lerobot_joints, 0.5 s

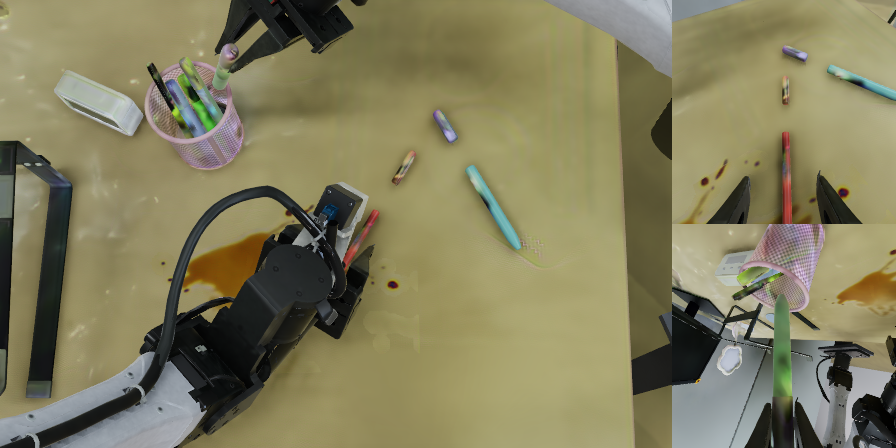R joints 38 132 130 -55 -41 110, 372 26 216, -7 78 -62, -88 -35 -33, 14. L joints -66 109 50 18 -12 -10, 222 -10 51, 49 -60 -63, -77 -63 0, 46. Camera 5 2 873, 28 -1 -96, -32 -94 -8
{"right_j1.pos": 37.7, "right_j2.pos": 132.0, "right_j3.pos": 130.4, "right_j4.pos": -55.2, "right_j5.pos": -41.0, "right_j6.pos": 110.4, "right_grip.pos": 16, "left_j1.pos": -65.9, "left_j2.pos": 108.5, "left_j3.pos": 50.0, "left_j4.pos": 18.0, "left_j5.pos": -11.5, "left_j6.pos": -9.6, "left_grip.pos": 50}

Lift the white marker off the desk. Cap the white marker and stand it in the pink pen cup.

{"right_j1.pos": 37.8, "right_j2.pos": 135.0, "right_j3.pos": 129.3, "right_j4.pos": -51.0, "right_j5.pos": -41.0, "right_j6.pos": 110.4, "right_grip.pos": 0, "left_j1.pos": -65.4, "left_j2.pos": 114.3, "left_j3.pos": 52.3, "left_j4.pos": 21.7, "left_j5.pos": -10.9, "left_j6.pos": -9.1, "left_grip.pos": 50}
